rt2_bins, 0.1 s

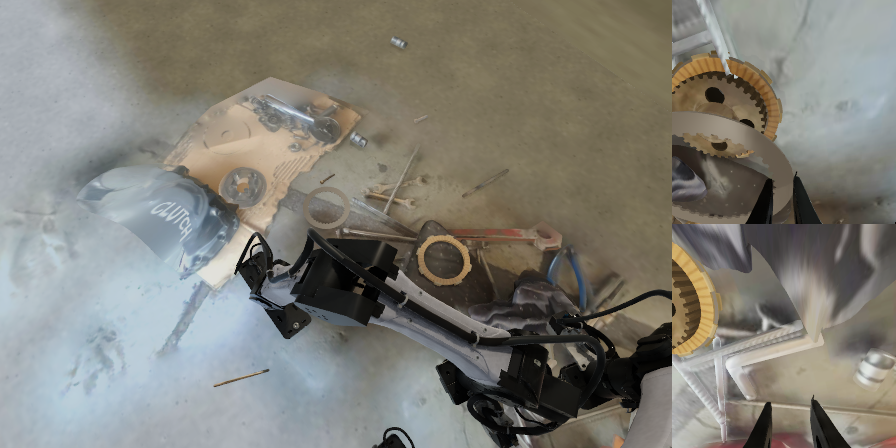R 342 -256 76, -2 2 -100, 95 -31 -2, 25. L 186 -119 86, 0 1 -100, -97 24 0, 13. Camera 0 0 812, 24 32 -92, 79 -61 0

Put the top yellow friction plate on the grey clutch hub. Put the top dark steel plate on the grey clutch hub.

0 130 127 128 128 129 128 183 131 124 127 128 128 125 255
